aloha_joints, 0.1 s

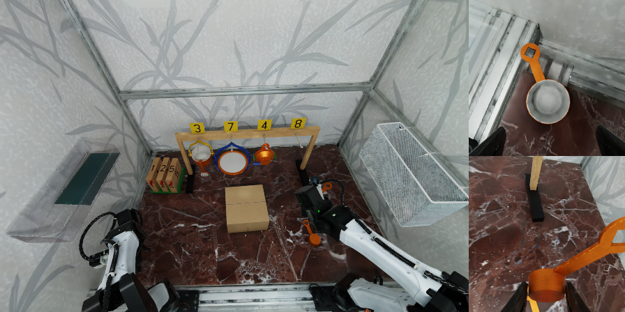R joints 30 69 50 -39 39 25, 299 -253 165, 67 -33 -67, -21 -94 26, 35. L joints 31 70 40 -54 -31 -81, 123 477 74, -19 49 -85, 92 38 1, 90. Camera -54 50 869, 65 1 -76, -2 -100 -3
[0.540, 1.217, 0.691, -0.947, -0.547, -1.409, 0.99, 0.531, 1.202, 0.874, -0.682, 0.678, 0.431, 0.38]

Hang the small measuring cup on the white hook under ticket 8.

[0.540, 1.217, 0.691, -0.947, -0.547, -1.409, 0.99, 0.554, 1.200, 0.815, -0.321, 0.810, 0.132, 0.00]
